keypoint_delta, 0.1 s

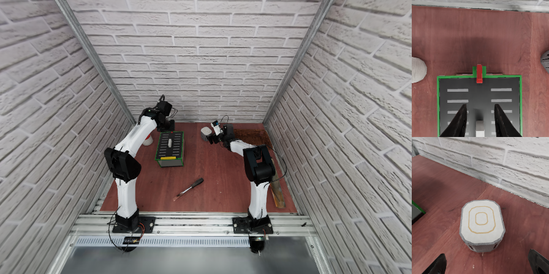R 59 709 597, -54 48 69, 79 1 61, 95. L -231 618 560, -1 88 47, 100 -1 5, 34. Camera 810, 1 78 62, 100 -1 0

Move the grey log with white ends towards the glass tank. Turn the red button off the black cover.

R500500500500501500500501500 L501505503496501499496500498
